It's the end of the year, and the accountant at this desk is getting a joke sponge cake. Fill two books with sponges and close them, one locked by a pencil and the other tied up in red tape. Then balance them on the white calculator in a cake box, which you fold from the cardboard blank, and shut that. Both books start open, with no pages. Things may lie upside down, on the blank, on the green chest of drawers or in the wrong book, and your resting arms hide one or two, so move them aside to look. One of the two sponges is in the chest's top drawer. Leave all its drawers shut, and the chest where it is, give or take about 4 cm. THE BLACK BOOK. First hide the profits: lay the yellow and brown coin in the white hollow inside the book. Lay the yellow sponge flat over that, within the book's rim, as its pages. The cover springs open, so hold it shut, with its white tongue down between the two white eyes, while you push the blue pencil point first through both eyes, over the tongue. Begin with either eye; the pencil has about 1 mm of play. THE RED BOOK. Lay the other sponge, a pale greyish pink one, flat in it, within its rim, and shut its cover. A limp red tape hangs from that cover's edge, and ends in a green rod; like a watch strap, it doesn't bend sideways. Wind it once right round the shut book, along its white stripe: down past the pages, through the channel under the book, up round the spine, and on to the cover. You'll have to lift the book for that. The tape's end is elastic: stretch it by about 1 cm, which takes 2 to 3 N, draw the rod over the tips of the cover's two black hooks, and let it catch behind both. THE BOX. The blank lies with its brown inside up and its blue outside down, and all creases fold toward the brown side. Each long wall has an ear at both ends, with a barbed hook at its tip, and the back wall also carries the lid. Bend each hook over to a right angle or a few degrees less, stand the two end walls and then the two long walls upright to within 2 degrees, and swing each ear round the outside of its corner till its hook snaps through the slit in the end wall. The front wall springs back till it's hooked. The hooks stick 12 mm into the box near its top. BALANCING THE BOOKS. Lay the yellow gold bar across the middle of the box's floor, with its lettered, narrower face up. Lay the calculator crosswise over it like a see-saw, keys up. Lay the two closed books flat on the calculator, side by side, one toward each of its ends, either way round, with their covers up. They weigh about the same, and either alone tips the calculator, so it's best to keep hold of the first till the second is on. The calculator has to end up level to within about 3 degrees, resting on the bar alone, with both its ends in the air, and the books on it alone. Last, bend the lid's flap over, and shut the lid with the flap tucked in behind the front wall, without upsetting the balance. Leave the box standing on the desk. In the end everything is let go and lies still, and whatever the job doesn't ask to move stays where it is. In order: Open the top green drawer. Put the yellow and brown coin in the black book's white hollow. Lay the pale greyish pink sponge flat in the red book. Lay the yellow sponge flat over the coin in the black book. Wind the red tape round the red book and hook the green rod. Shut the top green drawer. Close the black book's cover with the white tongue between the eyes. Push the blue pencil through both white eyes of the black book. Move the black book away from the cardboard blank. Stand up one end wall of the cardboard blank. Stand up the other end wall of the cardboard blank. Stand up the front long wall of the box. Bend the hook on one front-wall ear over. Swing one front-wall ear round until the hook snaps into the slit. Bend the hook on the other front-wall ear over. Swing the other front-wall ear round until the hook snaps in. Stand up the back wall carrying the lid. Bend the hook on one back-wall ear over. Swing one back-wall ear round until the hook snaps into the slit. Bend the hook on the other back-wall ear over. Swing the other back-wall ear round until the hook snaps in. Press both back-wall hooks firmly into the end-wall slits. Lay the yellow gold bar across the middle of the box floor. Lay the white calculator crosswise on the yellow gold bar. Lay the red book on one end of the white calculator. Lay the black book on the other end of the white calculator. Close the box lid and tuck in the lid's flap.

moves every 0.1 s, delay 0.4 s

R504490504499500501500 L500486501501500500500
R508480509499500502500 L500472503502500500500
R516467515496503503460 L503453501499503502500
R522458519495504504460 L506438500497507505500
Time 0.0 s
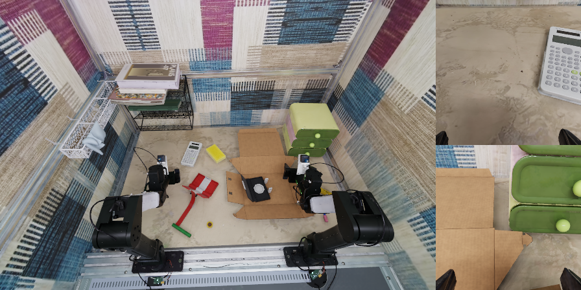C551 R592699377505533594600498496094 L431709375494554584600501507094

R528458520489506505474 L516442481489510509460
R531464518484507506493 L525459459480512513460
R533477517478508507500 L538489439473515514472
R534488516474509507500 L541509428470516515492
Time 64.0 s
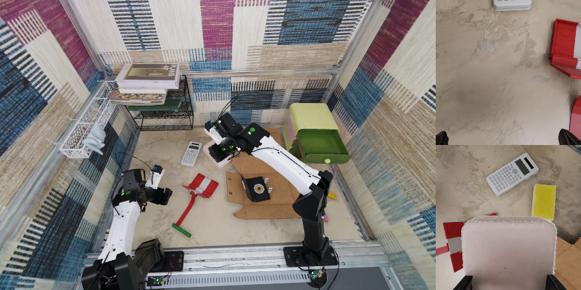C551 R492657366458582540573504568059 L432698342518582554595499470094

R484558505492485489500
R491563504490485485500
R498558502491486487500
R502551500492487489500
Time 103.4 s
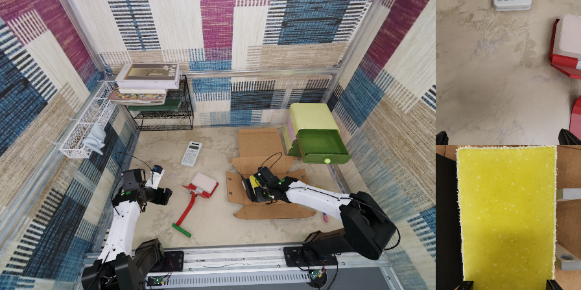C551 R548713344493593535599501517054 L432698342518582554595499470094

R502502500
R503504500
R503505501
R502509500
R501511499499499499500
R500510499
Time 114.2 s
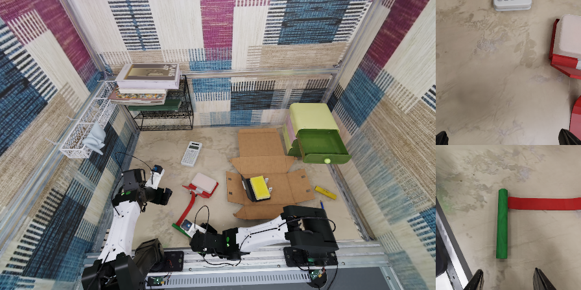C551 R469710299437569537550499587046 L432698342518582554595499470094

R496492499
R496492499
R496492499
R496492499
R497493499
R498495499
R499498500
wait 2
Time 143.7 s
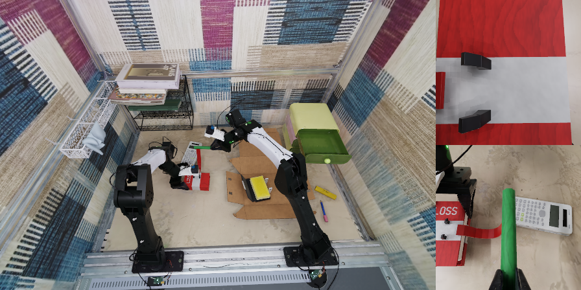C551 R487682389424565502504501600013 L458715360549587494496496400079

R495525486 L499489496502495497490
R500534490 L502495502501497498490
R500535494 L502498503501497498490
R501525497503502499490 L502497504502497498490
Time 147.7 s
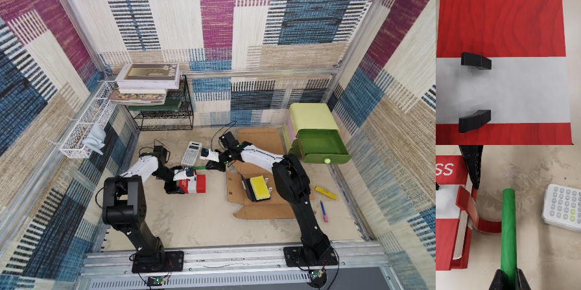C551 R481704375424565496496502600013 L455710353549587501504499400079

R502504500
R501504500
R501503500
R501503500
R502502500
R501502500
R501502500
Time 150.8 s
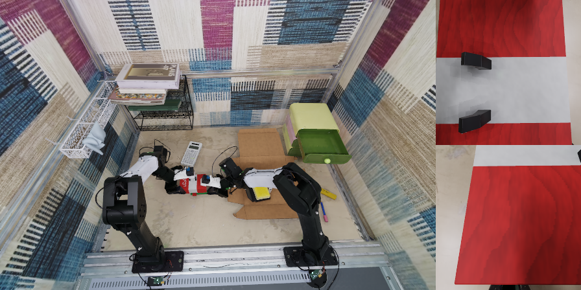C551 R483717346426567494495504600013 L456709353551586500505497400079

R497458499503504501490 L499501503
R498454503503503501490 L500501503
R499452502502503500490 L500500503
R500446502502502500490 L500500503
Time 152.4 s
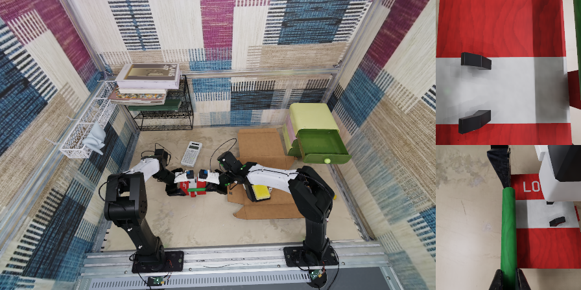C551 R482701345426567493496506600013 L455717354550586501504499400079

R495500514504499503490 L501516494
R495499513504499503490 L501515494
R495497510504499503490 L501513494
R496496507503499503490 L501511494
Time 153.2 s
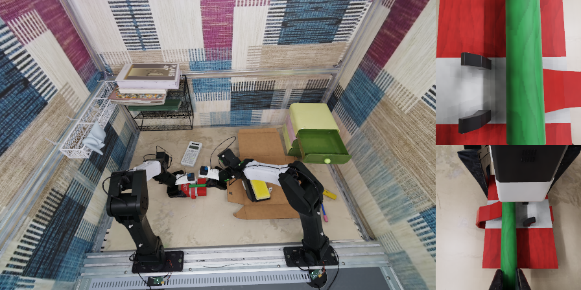C551 R482707352426567493496505600013 L455722354550586502505500400079

R500490502503501501490 L501502496
R501490503503502501490 L501502496
R501491503503502501490 L501502496
R500490503503502501490 L501502496
R501491504503502501490 L501502496
R501491504503502501490 L501502497
R501491503503502501490 L501502497
R501491503503502501490 L501502497
R501491503503502501490 L501502497
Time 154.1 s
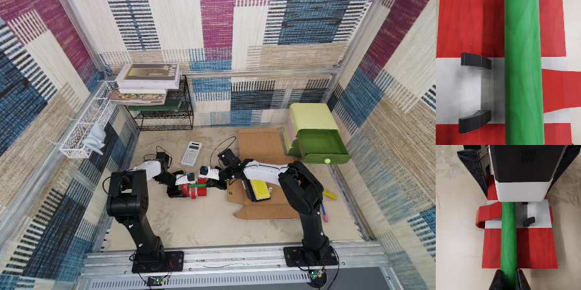C551 R482707352426567493495505600013 L455722354550586502505499400079

R501491504503502501490 L501502497
R501490504503502501490 L501502498
R501491503503502501490 L501502497
R501491503503502501490 L500502497
R501491503503502501490 L500502498
R501491503503502501490 L500502498
R501491503503502501490 L500502498
R500493509502501500490 L500502498
R498497514500500500490 L500502498
R496498518 L500501498
R494500519 L500501498
R495508518 L500501498
R495511517497499499490 L501501498
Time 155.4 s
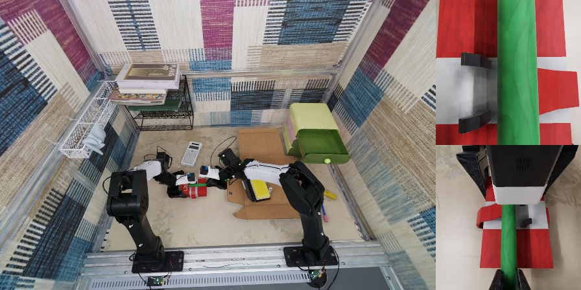C551 R482706353426567494496504600013 L455722354550587501504499400079

R495509514 L500501498
R495507514 L500501498
R495506515 L500502498
R495507517 L500502498
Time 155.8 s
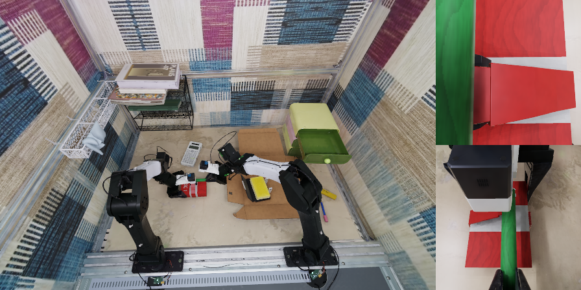C551 R482704358426567494496504600013 L455722354550587501505499400079

R495507516 L501502497
R496507513 L501502496
R496505511 L501502496
R495501511503501501490 L501502495
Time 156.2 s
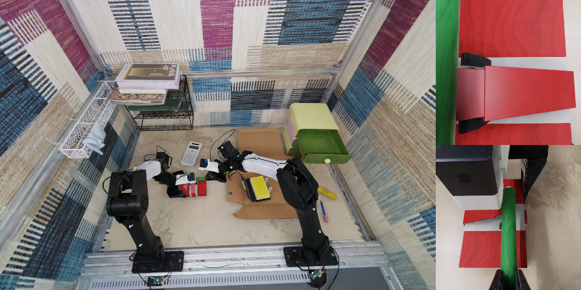C551 R481704360426567492495506600013 L455722354550586502506499400079

R495496512505502502490 L501502495
R495496512505502502490 L501502495
R495496512504502502490 L501502495
R495496511504502502490 L501502495
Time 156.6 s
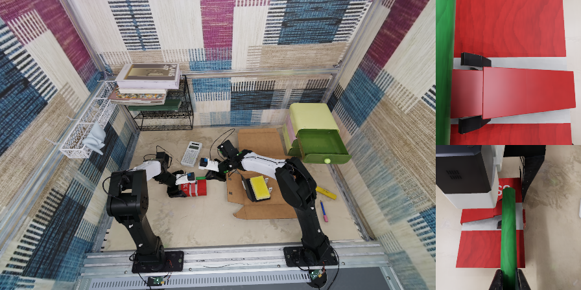C551 R481705361427567491495507600013 L455722355550586503506500400079

R495496511504502502490 L501502495
R495496511504502502490 L501502495
R495496511504502502490 L501502495
R495496511504502502490 L501502495
R495496511504502502490 L501502495
R495496510504501502490 L501501495
R495496509503501502490 L500501496
R495496508503501502490 L500501496
R495497507503501502490 L501501496
R495497507503501502490 L501501496
R495497507503501502490 L500501496
R495497507502501502490 L500501496
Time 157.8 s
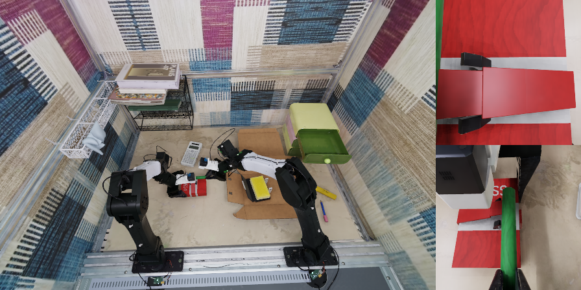C551 R481705362427568493495506600013 L455722355550586503505500400079

R495497507502501502490 L501501496
R495497507502501502490 L501501496
R495497507502501502490 L500501496
R495497507502501502490 L500501496
R495497507502501502490 L501501496
R495496506502501502490 L501501496
R496495506502501502490 L501501496
R497495505502501502490 L501501496
R497495505502501502490 L502501496
R497505504 L502501495
R498514503501500501490 L502501495
R498520503500500500490 L502501495
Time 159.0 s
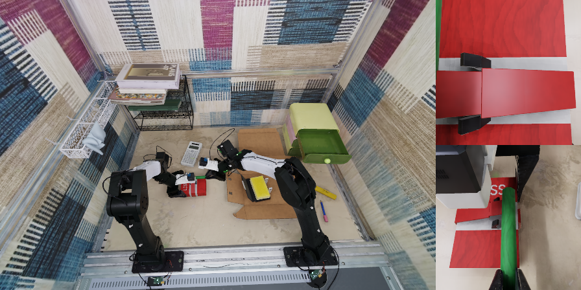C551 R481705363427568493495506600013 L454722355550587503505500400079

R499519502 L502501495
R500518500 L503501495
R500516499 L503500495
R501515498 L504500495
R501509495502501501490 L505500494
R502501492503501502490 L505499494
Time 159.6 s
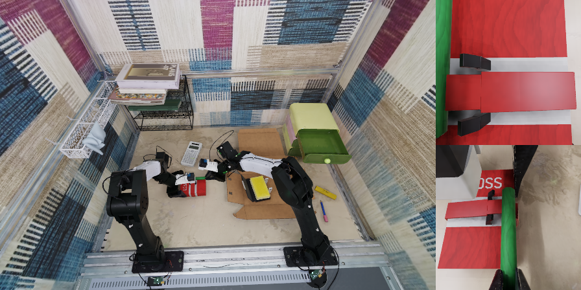C551 R480709364427568493496506600013 L454722355549587503505500400079

R503500492 L506499494498501497490
R505500494 L506499495499501497490
R505499495 L506499495499501497490
R505499495498501499490 L506499495499501497490
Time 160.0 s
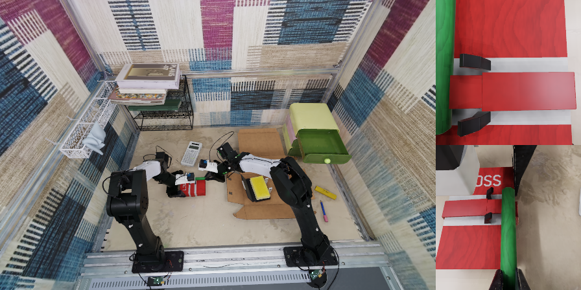C551 R480711364426567494495504600013 L453723355548588503506500400079

R504499495 L506499495499501497490
R504499494 L506499495499501497490
R504499494 L506499495499501497490
R504499494 L506499495499501497490
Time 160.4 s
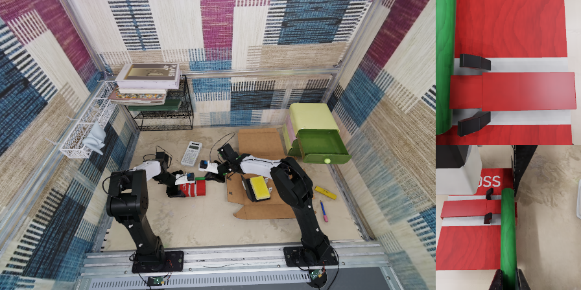C551 R480711364425566495496502600013 L453723355548588503506500400079

R504499494 L506499495499501497490
R504499493 L506499495499501497490
R504499494 L506499495499501497490
R504499494 L506499495499501497490
R504499494 L506499495499501497490
R504499494 L506499495499501497490
R504499495 L506499495499501497490
R504499495 L506499495499501497490
R504499495 L506499495499501497490
R503500493 L505499495499501497490
R501500492 L506499495499501497490
R500501491499501499490 L505499495499501498490
R499502490 L505499495
R499502491 L505499495
R499502492 L505499495498500498490
R499502493 L505499495498500498490
R500501493 L505499495498500498490
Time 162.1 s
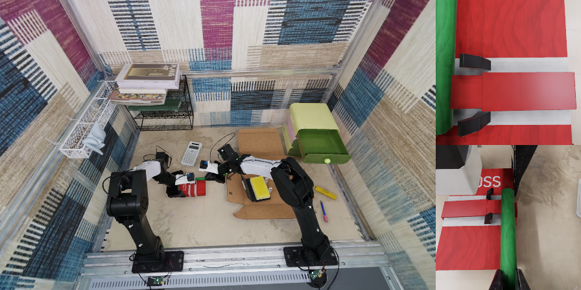C551 R480711363425566496497502600013 L453723355548588503505501400079

R500501493 L505499495498500498490
R500501493 L505499495498500498490
R500501493 L505499495498500498490
R499501493 L505499495498500498490
R499501494 L505499495498500498490
R499501495 L505499495498500498490
R499501495 L505499495498500498490
R499501495 L505499495498500498490
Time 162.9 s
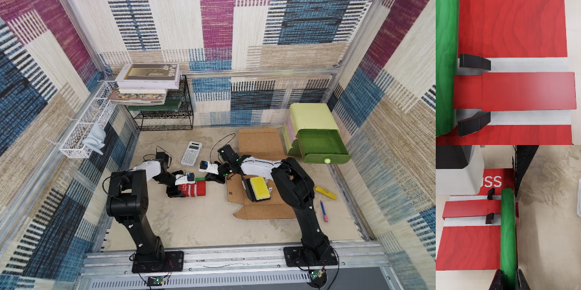C551 R480711363425566497497502600013 L453723355548588503505501400079

R499501495 L505499495498500498490
R499501496 L505499495498500498490
R499501496 L505499495498500498490
R499501496 L505499495498500498490
R499501496 L505499495498500498490
R499501496 L505499495498500498490
R500501496 L505499495498500498490
R499498493 L505499495498500498490
R499496491500499500490 L505499495498500498490
R498494490 L505499495498500498490
R497492491502499500490 L505499495498499498490
R497493494 L505499495498499498490
R497495495 L505499495498499498490
R497499495 L504500496498499498490
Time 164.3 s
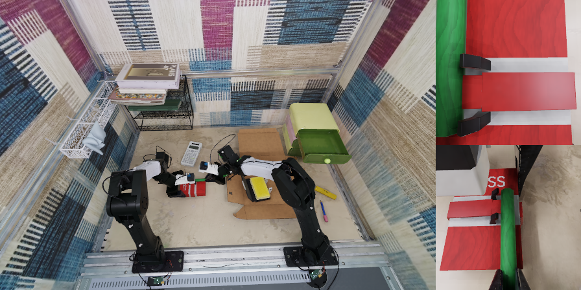C551 R480711361425566496498503600013 L454723355548588503504501400079

R497502495500498500490 L504500496498499498490
R497505495499498500490 L504500496498499498490
R497505496 L504500496498499498490
R497504496 L504500496497499498490
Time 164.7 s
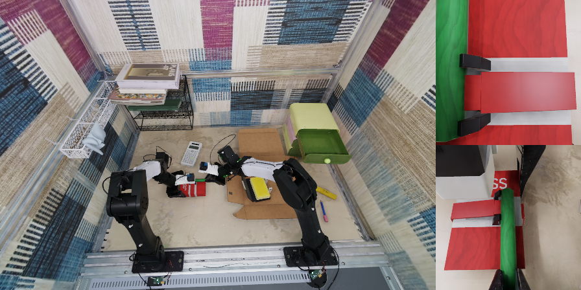C551 R480710361425566498499502600013 L454723355549587503504501400079

R497504496 L504500496497499498490
R497504496 L504500496497498498490
R497504496 L504500496497498498490
R497504496 L504500496498498498490
R497504496 L504500496497498498490
R498504496 L504500496497498498490
R497504496 L504500496497498498490
R497504496 L504500496497498498490
R498504496 L504500496497498498490
R498504496 L504500496497498498490
R497504496 L504500496497498498490
R498504496 L504500496498498498490
R498504496499497500520 L504500496497498498490
R498504496499498500520 L504500496497498498490
R498504496499497500516 L504499496
R502507494498496498500
R505509494497496497500
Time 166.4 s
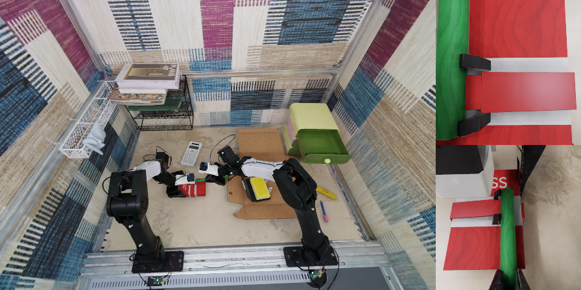C551 R480710361425567498499502600014 L454723355549587503504501400079

R506509494497495497500
R524493492497494498500
R542476489497494498500
R556464487497493498500
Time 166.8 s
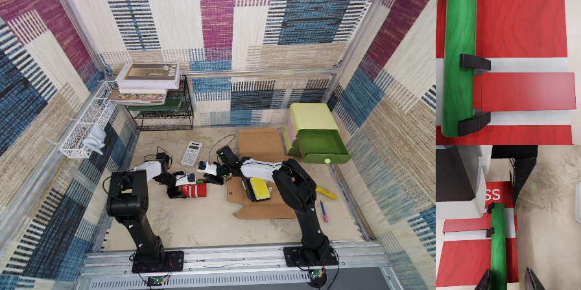C551 R478709361424565500501501600031 L455723354549587501505499400079

R564458486496493498500
R547476483495491497500 L499500502
R529502475492490495500 L498500503
R515523472490490494500 L498500503
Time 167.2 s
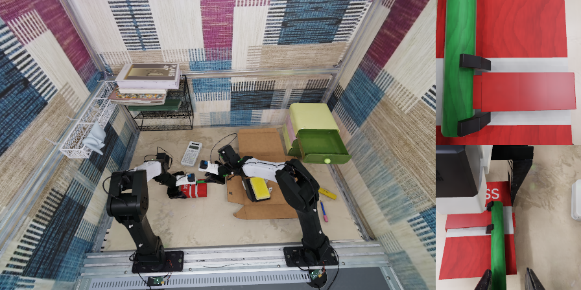C551 R482704362424565502502500600031 L455723353550586501505498400079

R509528474490491494500 L498500503
R506527478491491494500 L498500503
R506525479491492495500 L498500503
R507525480491492495500 L498500503
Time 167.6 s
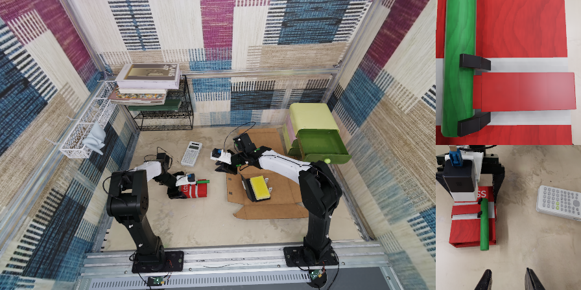C551 R494690366422562507505494600031 L455722353551586500505498400079

R508525481491492495500 L498500503
R508525481491492495500 L498500503
R507525481491492495500 L499500503
R508525481491492495500 L499500503
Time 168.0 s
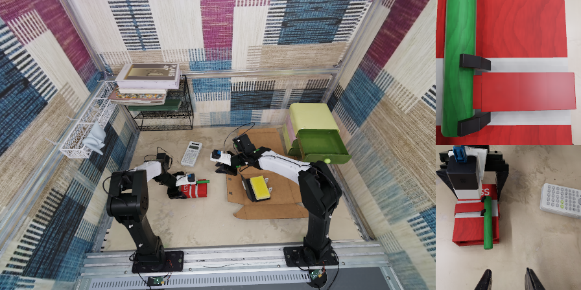C551 R494691365423563506504495600031 L455722353551586500505498400079

R508524481491492495500 L499500503
R508524481491492495500 L499500503
R508524481491492495500 L499500503
R508524481491492495500 L499500503
R508524481491492495500 L499500503
R507521482492493495500 L499500503
R507514485494495496500 L499500503
R506507489496497497500 L499500503
R505505492496497498500 L499500503
R505505492496498498500 L499500503
R505505493496498498500 L499500502
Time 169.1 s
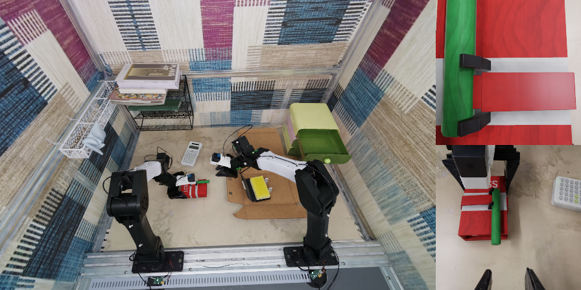C551 R494695363424565500500499600031 L455722353551586500505498400079

R505504494497499498500 L499500502
R505504494497499498500 L499500502
R505505494497499498500 L500500502
R505504494497499498500 L500500502
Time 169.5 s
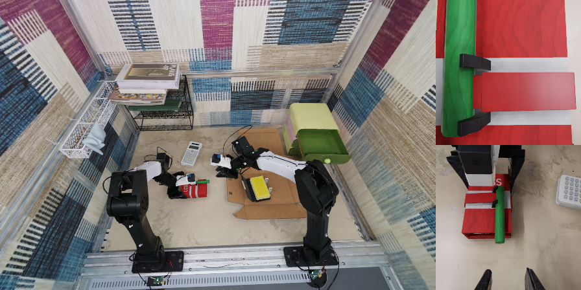C551 R495696362424565499498500600031 L455722353551586500505498400079

R505505494497499498500 L500500502
R505505494497499498500 L499500502
R505504494497499498500 L499500502
R505504494497499498500 L499500502
R505505494497499498500 L500500502
R505505494497499498500 L500500502
R505488494 L499500502501500501516
R505472494499499499500 L499500502501500501516
R506453495498505496500 L499500502501500501515
R507439495497510493500
R522429489495520488511 L499491503502500500500
R537426484493527484511 L499483504
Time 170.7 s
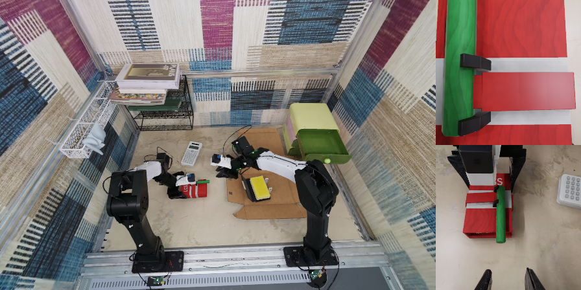C551 R495695362425566498498501600031 L455722353551586501505498400086

R565455476490534480508 L499473503
R585482474488538478500 L500464502
R597506471488540478500 L501455498
R599515473489541479500 L501450496
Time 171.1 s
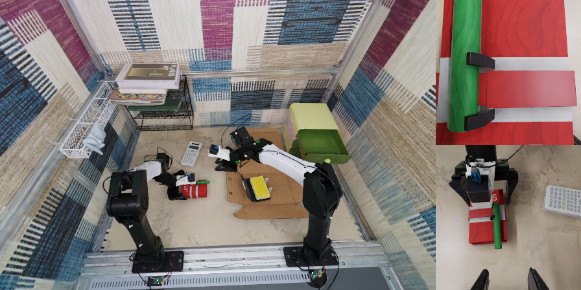C551 R495678363427569505507501600039 L455722353550586501505498400094

R598513477494542483500 L513453495506506501500
R595508478498542486500 L526459494511512502500
R593504477502542489500 L543476488515520503460
R592503479504541490500 L552490487519524504460
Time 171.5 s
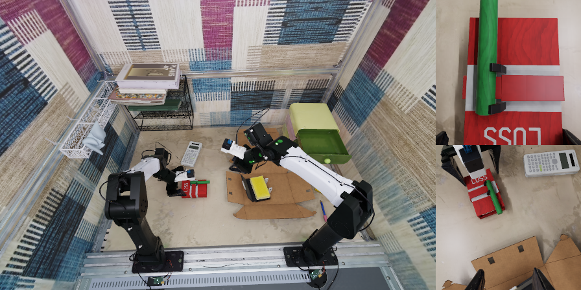C551 R514668355443579521539503592044 L455714355550586503505500400094

R592502486507541493500 L555497490522525504460
R592501493509541495500 L555499496525525504460
R591501501512539496500 L556496503527525504460
R588499508514537497500 L557495507528525504476
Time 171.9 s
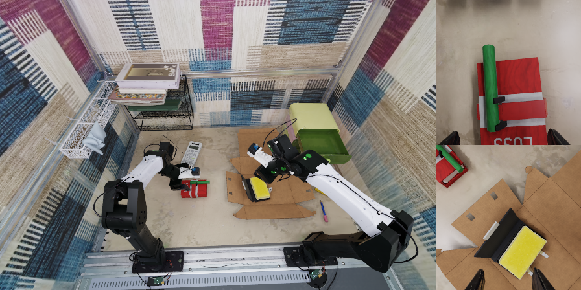C551 R541670349464585539571498570044 L465704354550587505492510401065

R582498514516533500500 L559494510529525504494
R576496518518529503500 L560495512528525504500
R573494520521526505500 L561496513528525504500
R571491521524524505500 L563494514529525505500
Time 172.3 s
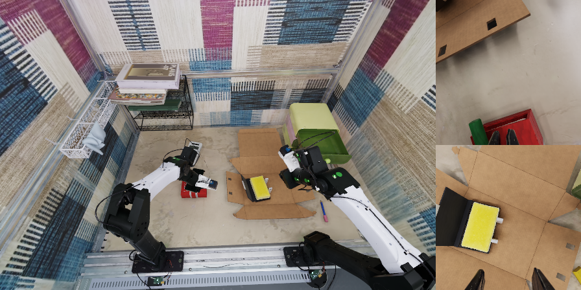C551 R568670347485580557593491536044 L485706349547588506463526411004

R562492522523520505500 L555491512527522504500
R553493522521516505500 L548490512524519503500
R537492519518511504500 L533491512519514502500
R526494515514507504500 L524492512515510502500
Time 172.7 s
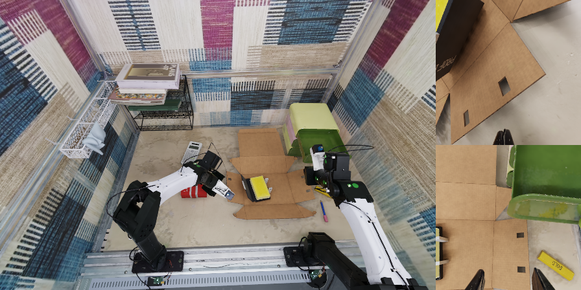C551 R596672352507571570600492497044 L505706349546588513439541433000

R513493509510503502500 L515492510511506501500
R506493505507502501500 L510492509508504500500
R503491501504502499500 L504491505505502499500
R503490497503502498500 L501490501503501498500
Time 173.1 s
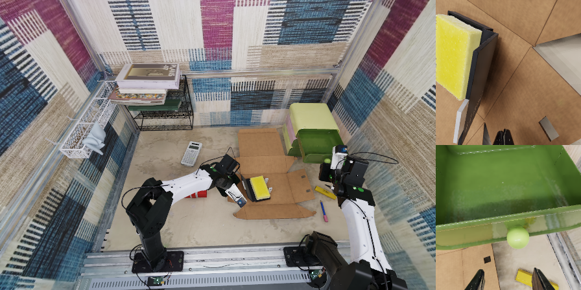C551 R613673358519559578597500477044 L519706349545587519426549454000

R503492496502502498500 L502490501503501498500
R504493496502503498500 L502491501503501498500
R503493496502502498500 L502491501503501498500
R504493496502503498500 L502491501503501498500
